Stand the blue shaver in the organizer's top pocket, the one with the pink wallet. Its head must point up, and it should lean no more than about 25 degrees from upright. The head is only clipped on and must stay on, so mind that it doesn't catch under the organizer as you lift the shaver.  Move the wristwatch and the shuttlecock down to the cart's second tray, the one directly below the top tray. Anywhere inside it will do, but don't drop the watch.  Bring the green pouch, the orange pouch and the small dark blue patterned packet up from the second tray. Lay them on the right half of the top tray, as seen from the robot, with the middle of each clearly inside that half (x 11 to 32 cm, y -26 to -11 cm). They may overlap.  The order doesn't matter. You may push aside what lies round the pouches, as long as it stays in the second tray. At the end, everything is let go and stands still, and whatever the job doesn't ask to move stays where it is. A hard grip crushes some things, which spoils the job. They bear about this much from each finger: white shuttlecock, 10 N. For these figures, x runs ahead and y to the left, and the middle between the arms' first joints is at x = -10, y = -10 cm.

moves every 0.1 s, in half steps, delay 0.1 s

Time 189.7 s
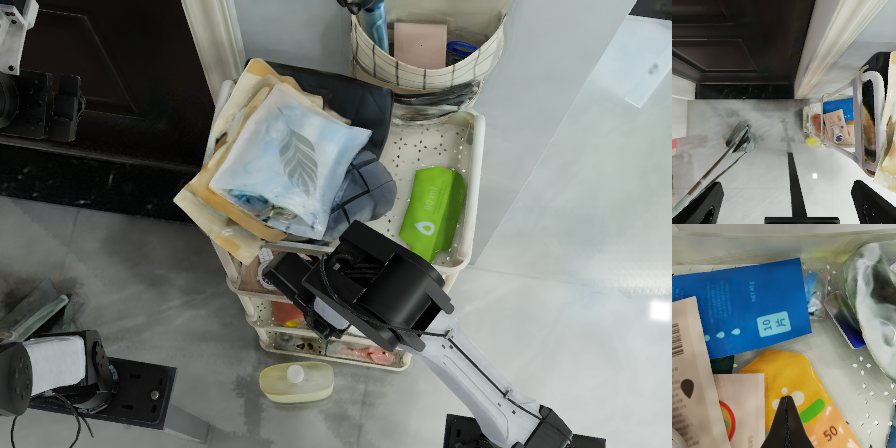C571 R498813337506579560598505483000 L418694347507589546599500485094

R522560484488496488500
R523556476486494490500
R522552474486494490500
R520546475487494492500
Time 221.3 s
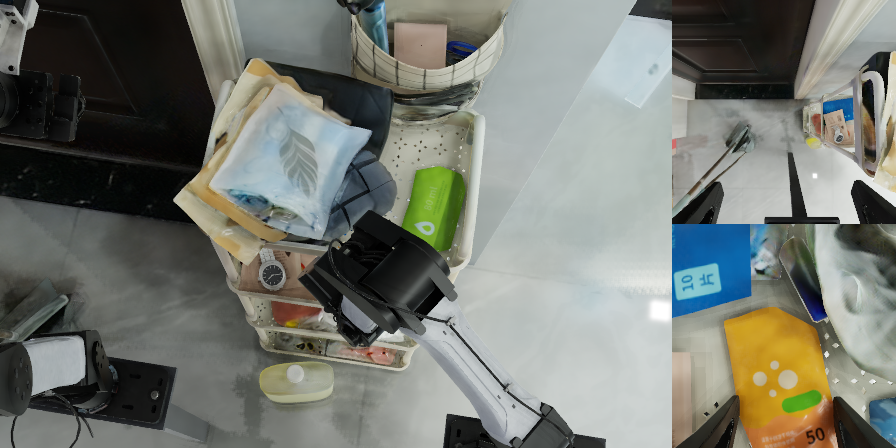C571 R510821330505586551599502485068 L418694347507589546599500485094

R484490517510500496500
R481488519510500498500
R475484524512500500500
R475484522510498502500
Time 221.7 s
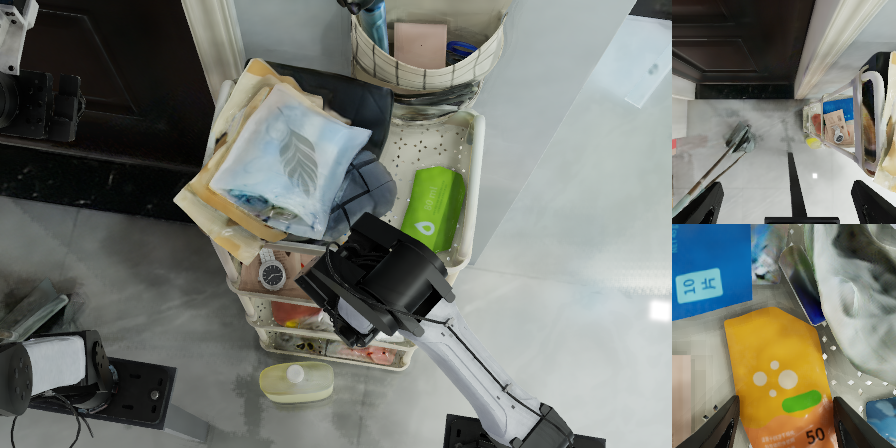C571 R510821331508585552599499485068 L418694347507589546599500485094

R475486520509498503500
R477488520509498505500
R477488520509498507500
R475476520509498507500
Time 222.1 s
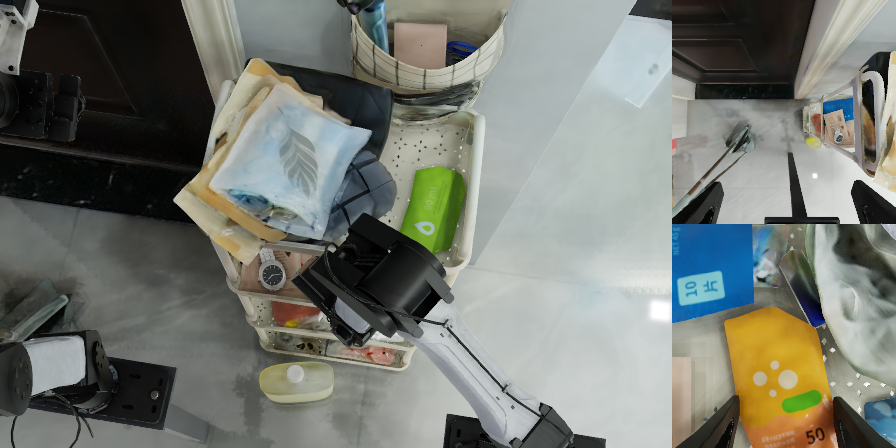C571 R510821331510584553599497485068 L418694347507589546599500485094

R475466520509498507500
R475454522511498506500
R475442522513500506500
R473426524519500507500
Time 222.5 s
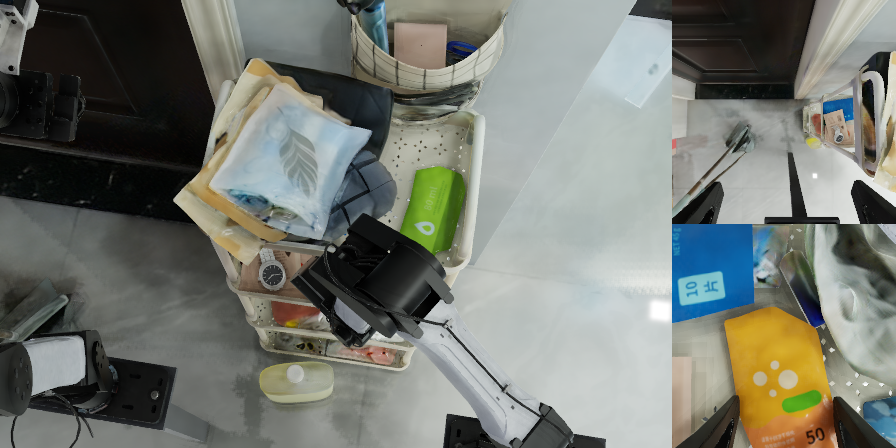C571 R510820331511584553599496486068 L418694347507589546599500485094

R470412529526502508500
R470406539532506511500
R466404542534506513500
R466420540531506515500
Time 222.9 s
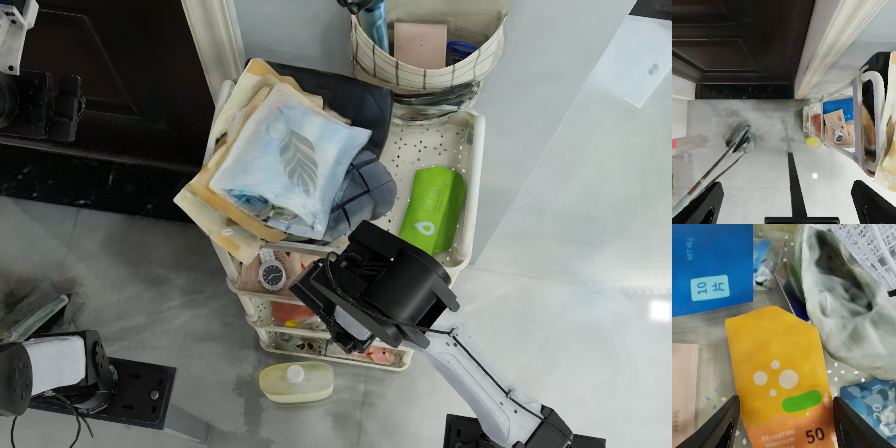C571 R511815329514582556599492488068 L418694347507589546599500485094

R464432542527508518500
R462442544523508521500
R462446544521508521500
R462446544521508521500
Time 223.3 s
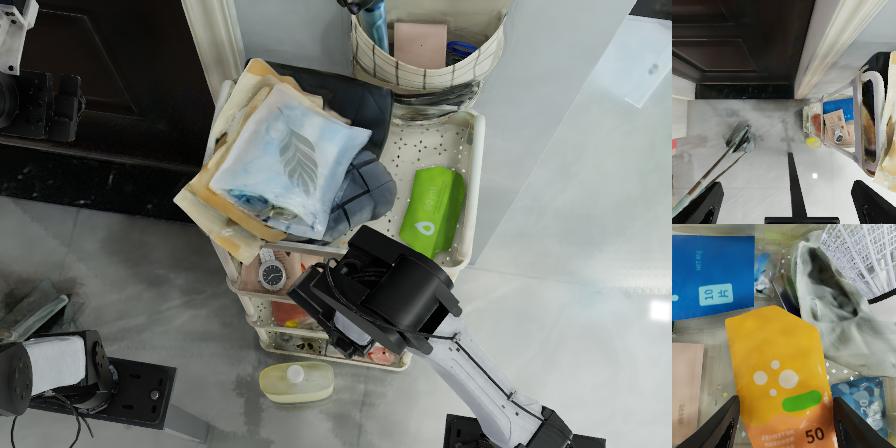C571 R512812328515580558599490488068 L418694347507589546599500485094

R462446544521508521500
R464450542519508519500
R470458539519506517500
R479470532514506514500
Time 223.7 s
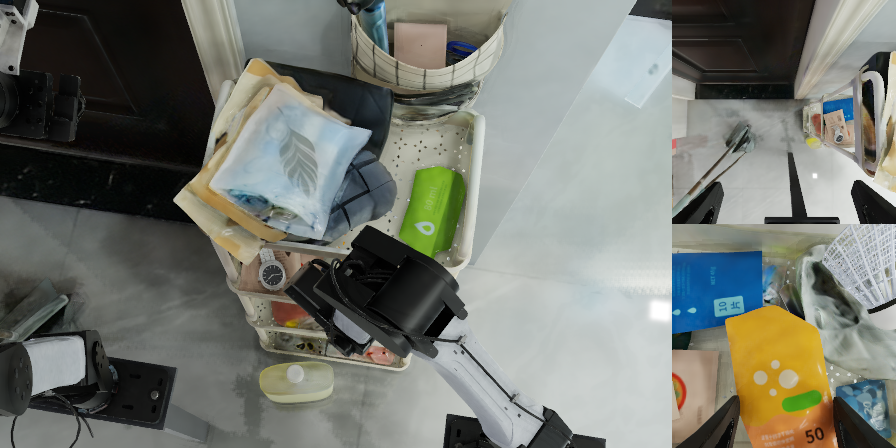C571 R509808330512579560599494487068 L418694347507589546599500485094

R487484522511504508500
R494492515507502503500
R496494511
R497498507
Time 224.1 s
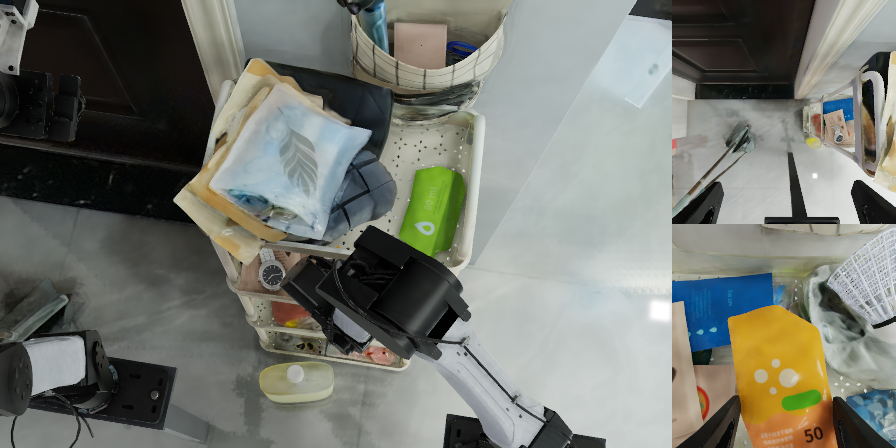C571 R507806333510576564599499485067 L418694347507589546599500485094

hold
hold
hold
hold
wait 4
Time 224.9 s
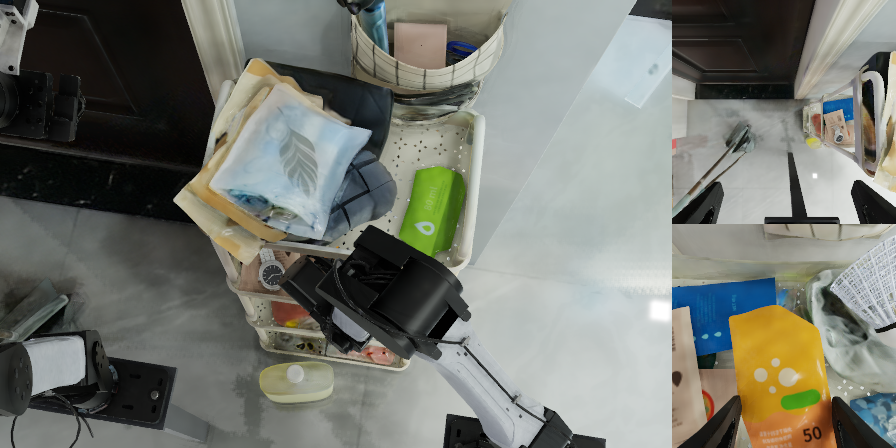C571 R506805334510575565599500485067 L418694347507589546599500485094

R502502498498500500504
R504502497498500500504
R502502498498500500504
R502502498498500500504
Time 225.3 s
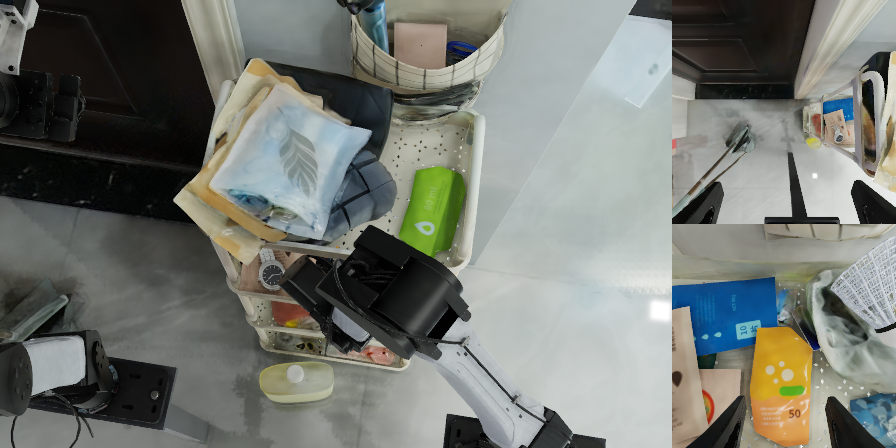C571 R506805334510575565599500485059 L418694347507589546599500485094

R500500500
hold
R500500500500500500514
hold
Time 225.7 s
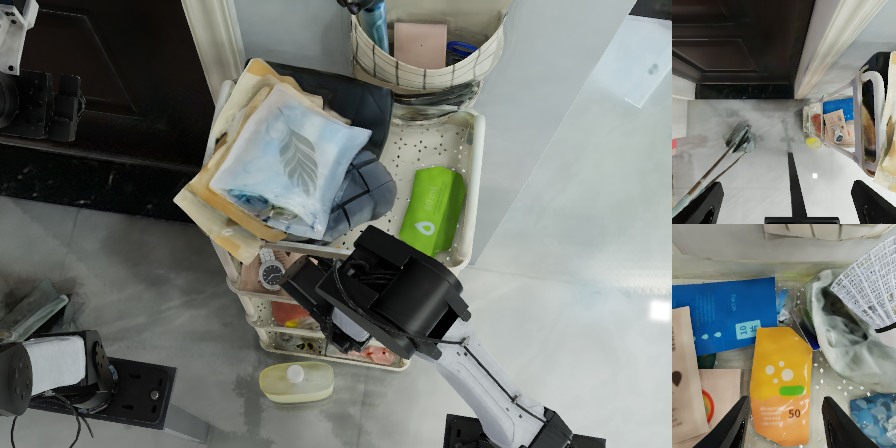C571 R506805334510575565599500485057 L418694347507589546599500485094

R500500500500500500494
R500500500500500500488
R500500500500500500492
hold
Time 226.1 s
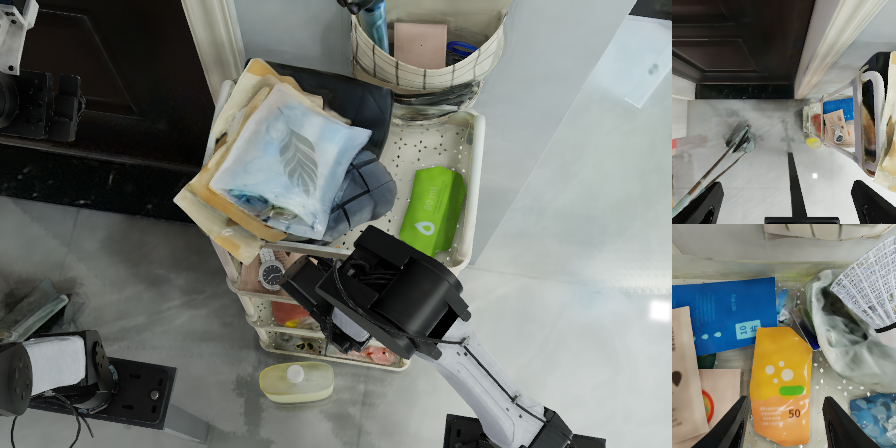C571 R506805334510575565599500485056 L418694347507589546599500485094

hold
R498514500496502501509
R498526500494502501509
R500526500494502501506
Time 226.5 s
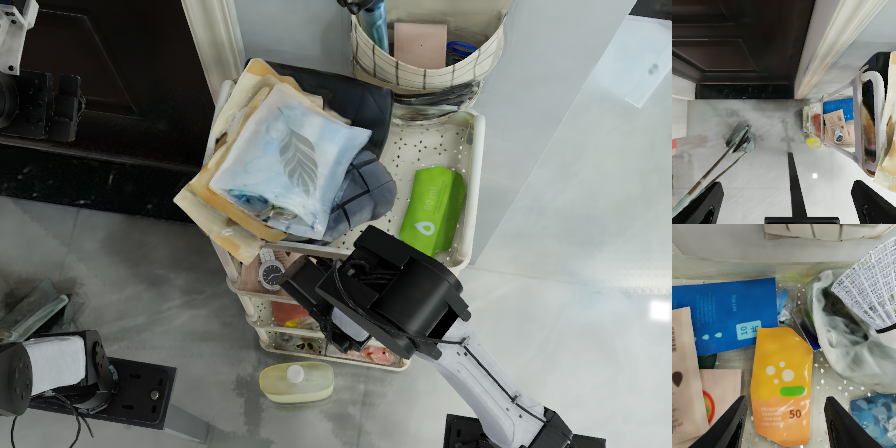C571 R506805334509575565599501485061 L418694347507589546599500485094

R507540493490504500512
R512548486488504498512
R510550486486504500507
R510546486486504500500
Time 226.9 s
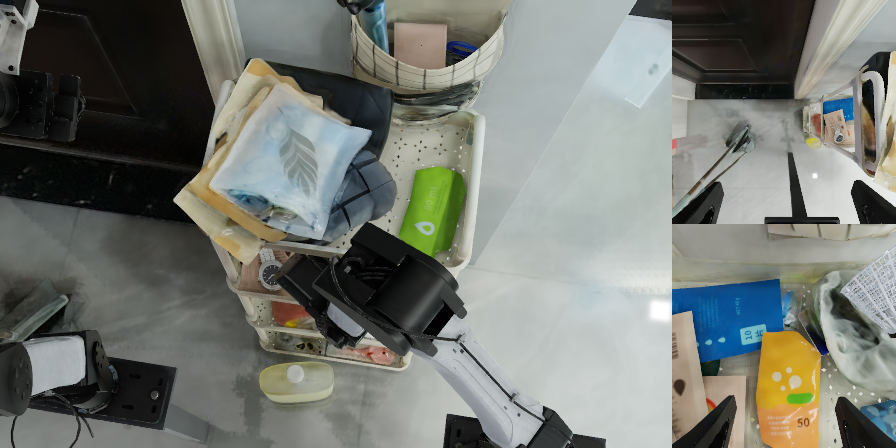C571 R505807336510576565599501484074 L418694347507589546599500485094

R510542486488504500509
R510542484488504500509
R510544484488504500505
R511544482486504500500
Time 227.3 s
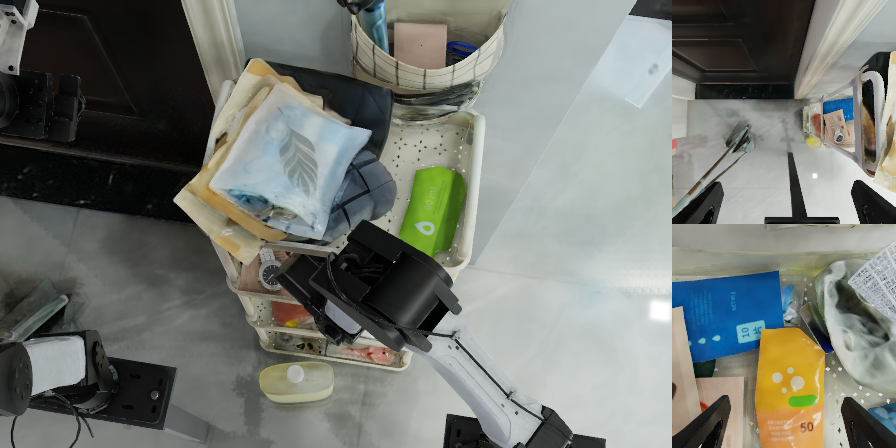C571 R505810336510577563599501483083 L418694347507589546599500485094

R512538484488502500500
R512532484490502500500
R512528484490502500500
R510528484492502499500
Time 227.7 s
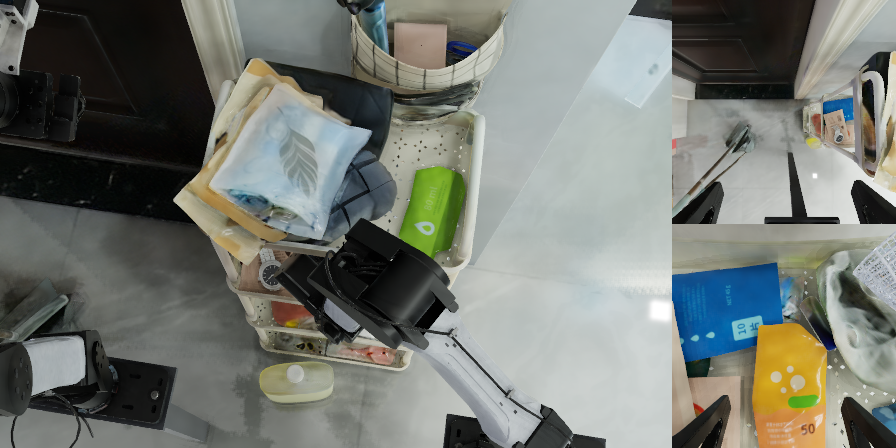C571 R505812336510578561598501482083 L418694347507589546599500485094

R510526484492502499500
R510526484492502499500
R510522486492502499500
R507514491
R502504498
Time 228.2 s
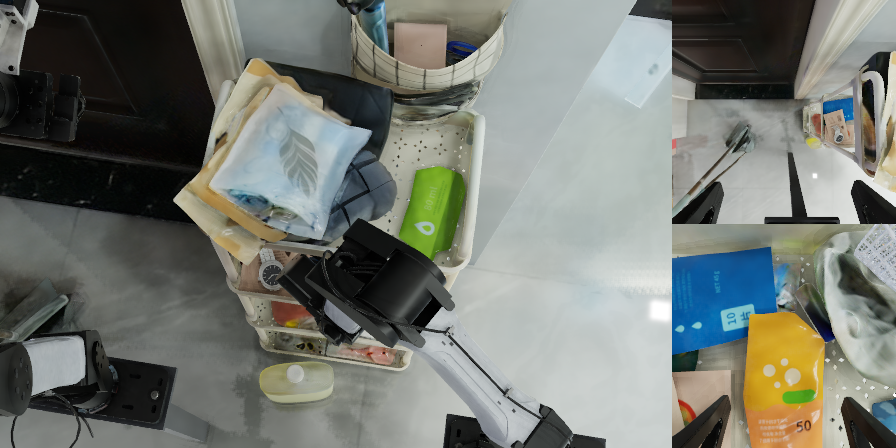C571 R506815334511580559598500482083 L418694347507589546599500485094

R500500500
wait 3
R500508500
R498514502
R498520502
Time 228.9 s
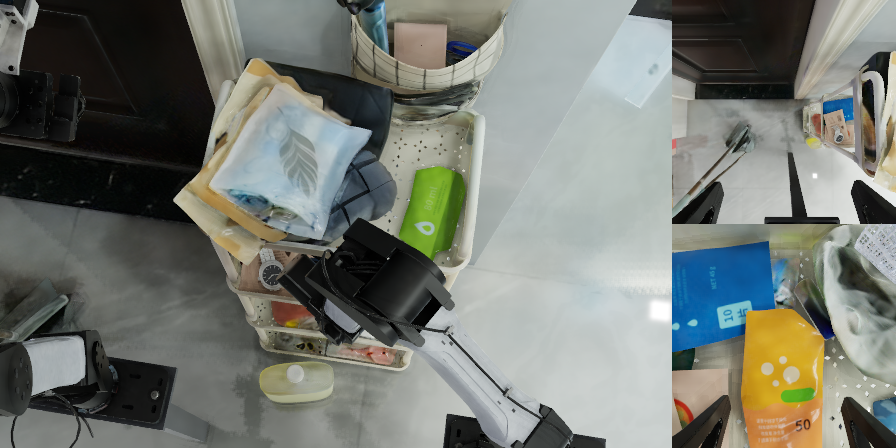C571 R506816334511581558598500481083 L418694347507589546599500485094

R498518502
R496514503502502502500
R495514505
R493514507
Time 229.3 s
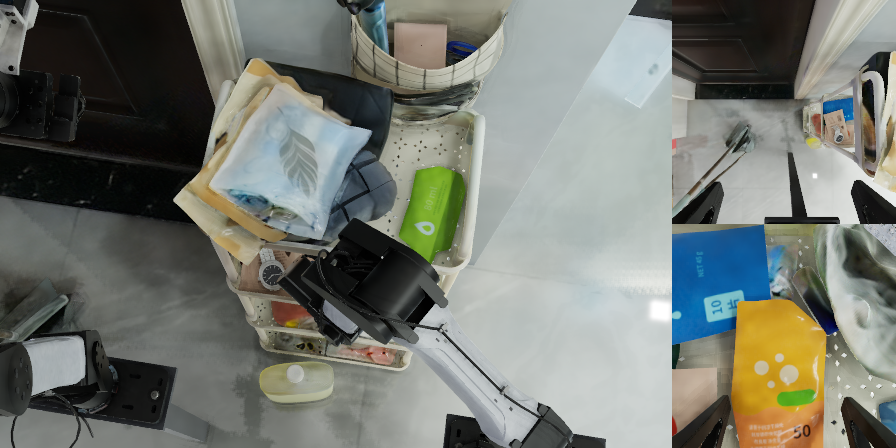C571 R506819333512581557598498481083 L418694347507589546599500485094

R495508505
R497502505
R495498505
R495498505
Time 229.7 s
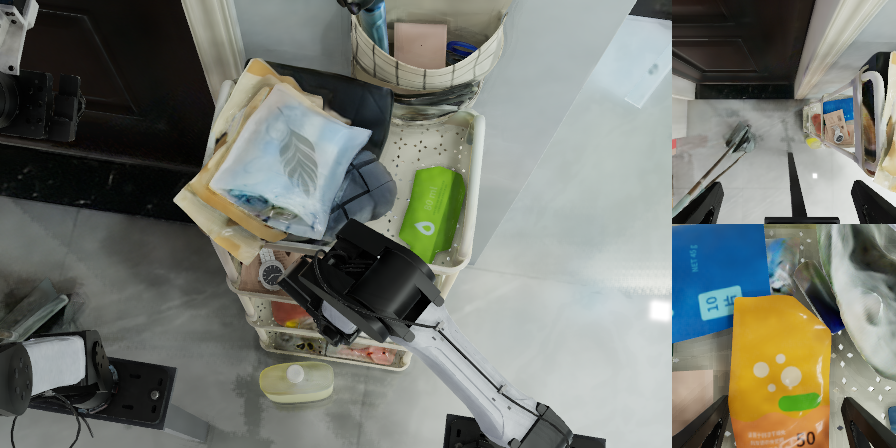C571 R506821333512581557598499480083 L418694347507589546599500485094

R497498505
R497498505
R497498505
R497498505
R496498503
R498498502
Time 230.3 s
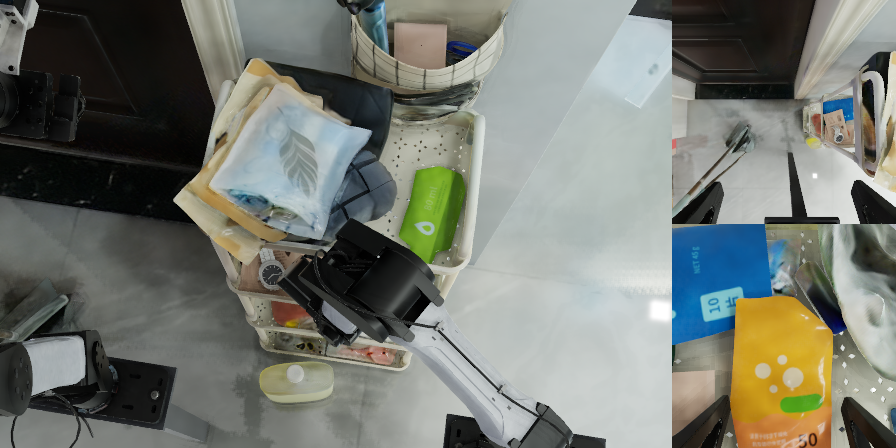C571 R506821334512581557598499480083 L418694347507589546599500485094

hold
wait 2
R500498502500500500495
R498498500500500500495
R500498500500500498493
